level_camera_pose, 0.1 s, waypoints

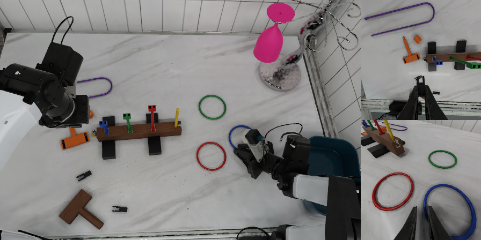R 235 826 292, -63 54 56, 68 3 73, 21. L -219 654 303, -2 98 22, 100 0 8, 12. Camera 849, 6 90 42, 100 -6 0
R559706323437554556568503573021 L445663326498598522600500508012

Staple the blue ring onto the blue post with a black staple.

R557706326439552560569497573021 L445663326498598522600501508001
